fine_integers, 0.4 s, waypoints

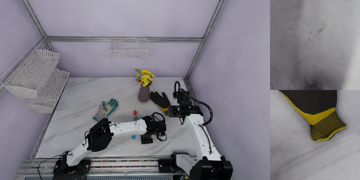R 273 -305 167, 50 0 -87, 0 -100 0, 40. L 157 -129 24, 11 3 -99, -99 -10 -11, 49. Camera -128 -52 866, 64 -1 -77, -1 -100 1
27332,-30510,16722,-30332,62,-8080,3977,15659,-12877,2400,-22590,20418,-952,4934

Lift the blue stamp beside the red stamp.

27326,-30509,16719,-30339,62,-8051,3952,15761,-12801,1689,-22560,20437,-930,5000
